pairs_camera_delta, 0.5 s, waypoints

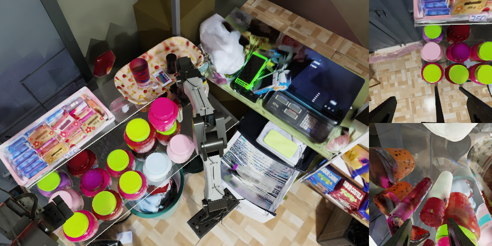R -21 -105 1211, -20 22 96, 62 78 -5, 48. L -389 263 792, -32 7 95, 76 -57 30, 92. Camera 1231, 0 -45 -89

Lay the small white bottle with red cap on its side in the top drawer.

R: position x=-7 y=+11 z=+18 rotation rx=-1.5 ry=+2.9 rz=-1.0 grip=-1 | L: position x=+0 y=+0 z=+0 rotation rx=+0.0 ry=+0.0 rz=+0.0
